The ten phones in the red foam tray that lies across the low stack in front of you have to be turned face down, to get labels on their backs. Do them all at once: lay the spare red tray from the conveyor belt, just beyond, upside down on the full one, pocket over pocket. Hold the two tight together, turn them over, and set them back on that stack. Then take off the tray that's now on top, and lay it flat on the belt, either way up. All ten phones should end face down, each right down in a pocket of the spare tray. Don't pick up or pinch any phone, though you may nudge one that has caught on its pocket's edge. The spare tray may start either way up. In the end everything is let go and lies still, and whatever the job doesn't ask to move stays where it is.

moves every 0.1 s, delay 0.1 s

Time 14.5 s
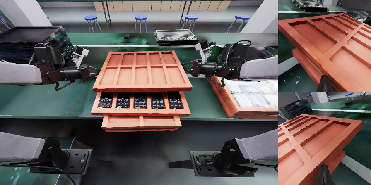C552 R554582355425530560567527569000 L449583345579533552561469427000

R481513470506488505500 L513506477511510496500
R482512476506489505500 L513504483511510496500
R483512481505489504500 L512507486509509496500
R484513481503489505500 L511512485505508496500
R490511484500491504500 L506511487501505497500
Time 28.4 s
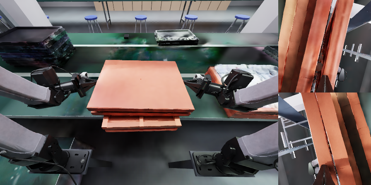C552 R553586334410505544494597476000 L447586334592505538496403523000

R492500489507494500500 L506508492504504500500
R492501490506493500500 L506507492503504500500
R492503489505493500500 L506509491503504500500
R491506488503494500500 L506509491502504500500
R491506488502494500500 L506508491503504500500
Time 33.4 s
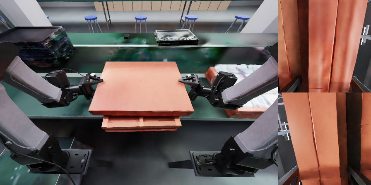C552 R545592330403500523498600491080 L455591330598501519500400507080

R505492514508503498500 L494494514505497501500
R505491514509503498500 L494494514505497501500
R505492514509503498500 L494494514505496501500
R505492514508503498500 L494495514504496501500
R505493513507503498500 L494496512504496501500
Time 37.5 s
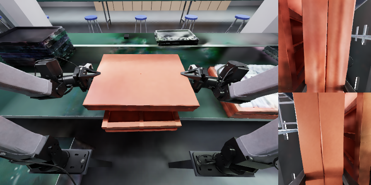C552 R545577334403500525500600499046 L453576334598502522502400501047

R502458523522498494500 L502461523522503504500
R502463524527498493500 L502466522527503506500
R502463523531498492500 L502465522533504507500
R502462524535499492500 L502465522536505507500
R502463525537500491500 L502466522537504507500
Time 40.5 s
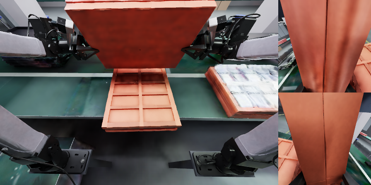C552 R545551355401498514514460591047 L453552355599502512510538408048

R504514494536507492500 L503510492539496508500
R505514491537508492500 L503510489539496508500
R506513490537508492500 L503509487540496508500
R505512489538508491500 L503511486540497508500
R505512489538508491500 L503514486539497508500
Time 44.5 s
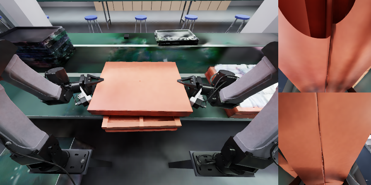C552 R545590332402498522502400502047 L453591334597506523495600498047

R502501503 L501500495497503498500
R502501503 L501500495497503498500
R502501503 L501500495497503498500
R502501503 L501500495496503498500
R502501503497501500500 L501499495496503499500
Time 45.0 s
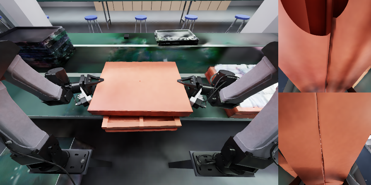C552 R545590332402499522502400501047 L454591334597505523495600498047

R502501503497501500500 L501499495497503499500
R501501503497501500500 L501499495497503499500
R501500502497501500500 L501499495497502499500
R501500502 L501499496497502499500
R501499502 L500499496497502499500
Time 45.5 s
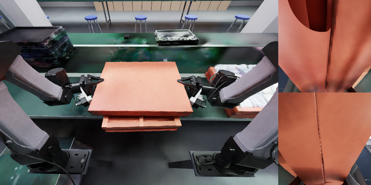C552 R545590333403499522502400501047 L454591334597505523495600498047

R501499502 L500499496497502499500
R501499502 L501499496497502499500
R501499502 L500499496497502499500
R501499502 L500498496497502499500
R501499502 L500498496497502499500
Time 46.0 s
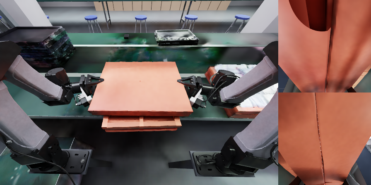C552 R545590333403499522501400501047 L454591334597505523495600498047

R501499502 L500499496497502499500
R501499502 L500499496497502499500
R501499502498501500526 L500498496497502499525
R501499502498501500526 L500498496497502499525
R499500500498500501515 L500501497496501499515
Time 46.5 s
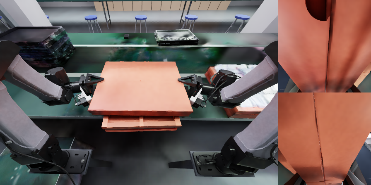C552 R547589335404499527501400500064 L454591333598505521496600497064

R487506488495494502500 L499498502
R485509485494492502500 L499497505503499501500
R487509486495493502500 L499496505504498501500
R501509491495502501500 L488496509504490503500
R516507496496512499500 L478495513504482504500
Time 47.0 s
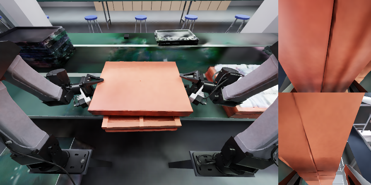C552 R547588336404500529500400500071 L454592331598504519497600492072

R526504503495519499500 L470496516501475505500
R534499511496524497500 L468498520498471505500
R528494512492522500487 L473499524491471504487
R522493510486519503487 L477501527484470502487
R515496507480515507481 L481502528478472499481
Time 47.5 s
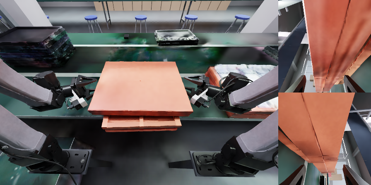C552 R554590336411503546501400509063 L447589330595505531498600491063

R512497506477513509488 L482506527473472497487
R511499504475513511482 L482508526471473495482
R510500503474512512487 L482508525470473495488
R510500502473512513483 L482508524470473494483
R510499502473512514489 L482508524469473494489
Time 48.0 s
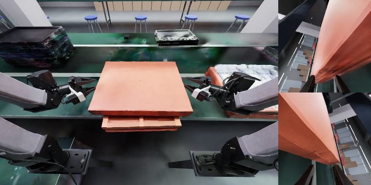C552 R557588337417508556514407534033 L445586331591508540507594465033

R509499501474512514485 L482509522469473494485
R508500500474511514490 L482509521469473493491
R507500500474511515489 L483510520469474493489
R506499499474510515493 L484511519469474493493
R505500498474510515494 L484511518469475493495
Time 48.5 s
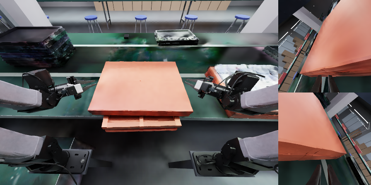C552 R558587337422514561534427559009 L444585331588512547523574437009

R504499497475510515500 L485511517470476493500
R502500496475509516500 L486512516470476493500
R501500495475509516500 L488512515470477493500
R500500495475508516496 L488511514470477493495
R499499494475508516500 L489511513470477492495
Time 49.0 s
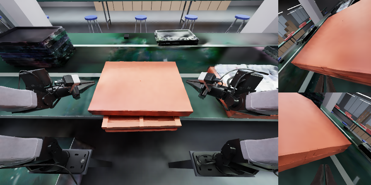C552 R559587335426519564552455573000 L444584330585516550539545420000

R497499493476507516500 L490512511470478492500
R496500493476507516500 L491513510470479492500
R495500493476507516500 L491512511471479493500
R495500492476507516500 L492512510471479493500
R495499492476507516500 L492512510471479494500
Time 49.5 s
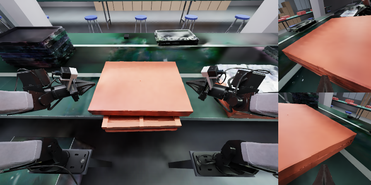C552 R557586333426523564562485577000 L445583328584519550548514414000

R495499492476507516500 L491512510471479494500
R497500495483505511500 L490513512478480498500
R499500497490504506500 L488513515486482502500
R500499499495502503500 L487513517492484505500
R500497500 L487512517495485507500
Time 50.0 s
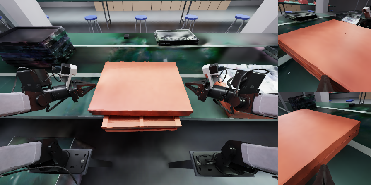C552 R556587331427527562567514573000 L446583326584521550553486417000

R500495501 L487512517497486508500
R500494502 L487512518497486508500
R500494502503500499500 L487511517498486508500
R500496502 L487510516499487508500
R501497502 L488508514500489508500
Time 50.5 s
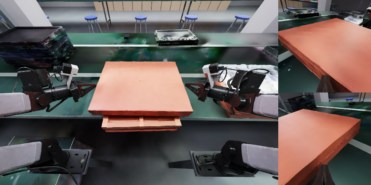C552 R556587330427527562567515573000 L446584327582524552557483419000

R501497502 L489505513502491507500
R501497502 L491503511502493506500
R501497502 L493501508502495505500
R501497502 L495499506503497503500
R501497502 L497498504503498502500
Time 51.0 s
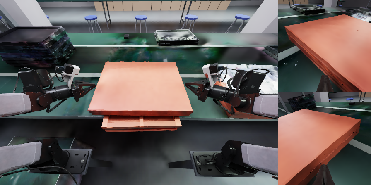C552 R556587330427527562567515573000 L443587329576529558564485425000

R501497502 L499498503
R501497502 L499498501
R501497502
R501497502
R501498502
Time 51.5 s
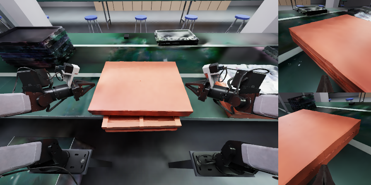C552 R556587330427527562567514573000 L443586330575529560565487425000

hold
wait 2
R492499501501497500500 L509501500499504500500
R484499501500494500500 L517501501499507500500
R478500500500492500500 L522501500499509500500
R478503500499492500500 L521500502500509500500
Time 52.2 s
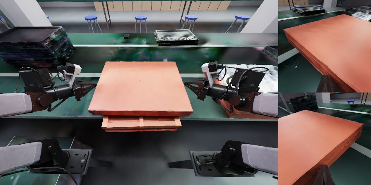C552 R553585331425526560564512576000 L446586329577529556562487422000

R481505497498493501500 L517498503501507500500
R477504492497491502500 L521496500500509500500
R474494488496489503500 L523486497499510499500
R472484484495488503500 L524476493499511498500
R470468481495486505500 L525459491498512497500
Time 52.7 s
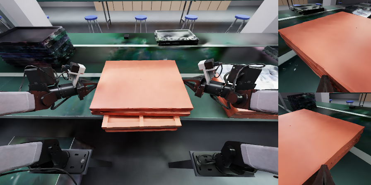C552 R553584335427528563567506574000 L448586331576531557563490423000

R469455477494484506500 L525443489499514495500
R470452489492483507500 L526437502498515495500
R470457501490482507500 L526440512496515494500
R469481511487483507500 L528463520494515495500
R468504515486484506500 L528485524493514496500
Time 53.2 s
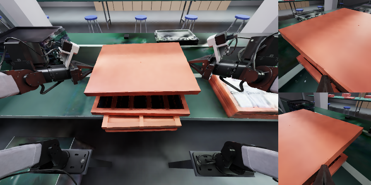C552 R553560344428525565567499574000 L448565341575530559563496423000

R468519516486485505500 L529500526493514497500
R468519518488486505500 L530500528495513497500
R467512521492486504500 L532494531499513497500
R466509522494487504500 L533491532501513497500
R466507509495486505500 L532489519502514496500
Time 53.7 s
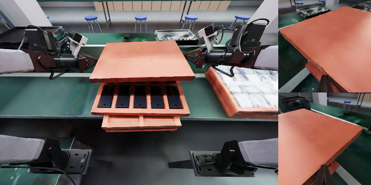C552 R553565359429532563568505573000 L448570355573537557564490424000

R465508509495486505500 L533489520503513497500
R464508514496487504500 L534488524503513497500
R464509525496487504500 L535489535503513497500
R463510512495487504500 L534490522503513497500
R463511511495487504500 L536492521502513497500
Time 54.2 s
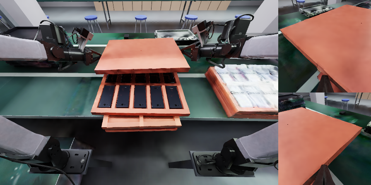C552 R553567374431534564569503572000 L448572371571539558566492425000

R462511514495488504500 L537493523502512497500
R461512524495488504500 L538493534502512498500
R461514512493487504500 L537496520501512497500
R460517511492487504500 L538497520500512497500
R459517513492488503500 L539498523500512497500
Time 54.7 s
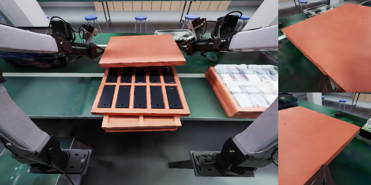C552 R554567387433534566571501571000 L449573383570540560567494426000

R458518522493489503500 L540498534500511498500
R458520510492488503500 L539499520499511498500
R458523510491488503500 L541501518498511498500
R457522514491488503500 L542502521498511498500
R456521524492489503500 L543503532500510498500
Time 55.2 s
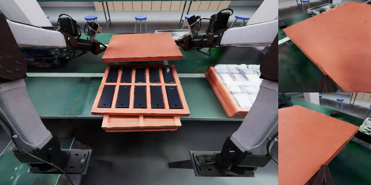C552 R554568400436535568572499569000 L449574396567541561568496427000

R455523510491488503500 L542505519499511498500
R454527509490489503500 L542508517497511498500
R453529512490489503500 L543508521498510498500
R453529523492489502500 L545507531499510498500
R453530510491489503500 L545509517498510498500
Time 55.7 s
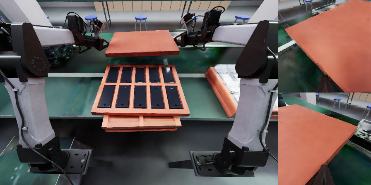C552 R554570414439536570574496567000 L449576411565542563570499429000

R452537507489489503500 L546516513497511498500
R451542508489489503500 L546521514496510498500
R450541515491489502500 L547522521498510498500
R450555506490489503500 L546534513497510498500
R449551493489488503500 L546530499496511498500
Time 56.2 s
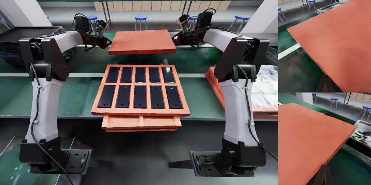C552 R555576428442537572576493564000 L449582426562542566572502431000

R449556487489487504500 L546535493496512497500
R449557490491487504500 L546534496498512497500
R449550489493487504500 L546525496500512496500
R449540489494487504500 L546515495502512496500
R449538489497487505500 L546515496503512496500
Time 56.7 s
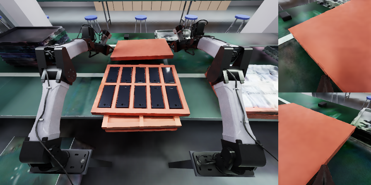C552 R555591429442543569577499564000 L449597426561548563573497431000

R448543490498487505500 L546521498505512496500
R448558491498487505500 L546536499504512496500
R448556489496487505500 L546533496503512496500
R448546486495487505500 L546523494502512496500
R450542485496487505500 L544519493503512496500
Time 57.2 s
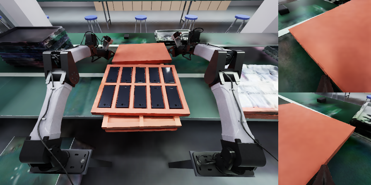C552 R555600430443543570577498564000 L449605428561548563573497432000

R453543486498487505500 L542523495505512496500
R461550488497489505500 L533532495504511496500
R468555487496490505500 L526538494502509496500
R470549486495490505500 L525533493501509496500
R476535487496491505500 L518521494501508496500
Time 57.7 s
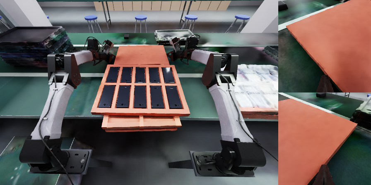C552 R555609431442542570576497565000 L449612429561546564573499431000

R482527488496493504500 L513514495501507496500
R486526489495493505500 L508514495500506496500
R488526489495494505500 L507514495500506496500
R491525489495494504500 L505513496500505497500
R494523490495495504500 L503512496500504497500
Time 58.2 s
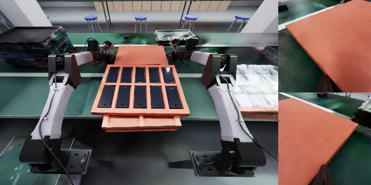C552 R554609431441541570576497565000 L449612429562545564572499431000

R496522491495496504500 L501511497499504497500
R499521492495497503500 L499510497499503497500
R502520492495498503500 L497508497499503497500
R501520492495498503500 L499508497499503497500
R498520492495497503500 L500508497499503498500
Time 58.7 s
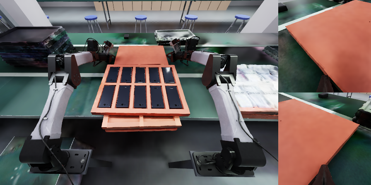C552 R554609431440540569575498566000 L449612429563544564572499430000

R498520492495498503500 L500509498499503498500
R498520492495498503500 L500509498499503498500
R498520492495498503500 L500508498499502498500
R498521492495498503500 L500509498499502498500
R498520493494498502500 L500509498
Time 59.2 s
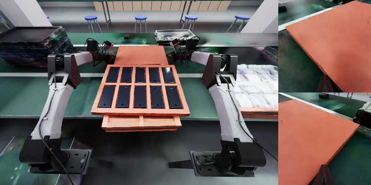C552 R554609430439539569574498567000 L449612429564543563571499430000

R498517494495499502500 L500509499
R498515496495499501500 L500508500
R498515496495499501500 L500505500
R499514496496500501500
R500512497496501500500
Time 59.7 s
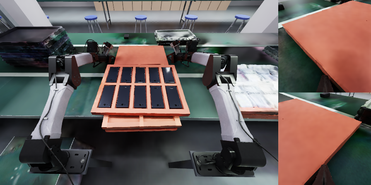C552 R555613429437540567573501568000 L449613428566542562570497428000

R500503499
R500498501
R500498501
R500498501
R500498501
R500498501
R500498501
R501498501
R501498501
R500498501
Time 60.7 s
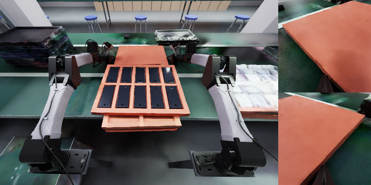C552 R555614429437541566573503568000 L449613428566542562570497428000

R501498501
R514487502500503500500 L485491502499497501500
R528477504500505500500 L471480503499495501500
R528465485496506498514 L471468484495494503514
R523452466493507496508 L472456465490492505508
